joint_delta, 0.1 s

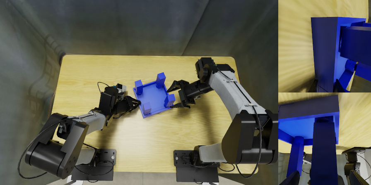R joints 1 94 63 -68 -43 77, 247 -112 114, -13 68 -72, -98 -18 0, 71. L joints -19 90 18 25 36 -56, 250 37 23, 33 -74 -58, 20 -55 81, 23. Camera 39 25 781, 33 1 -94, 1 -100 0

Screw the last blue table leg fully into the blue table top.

R553472527496604537502 L497506495484481499496
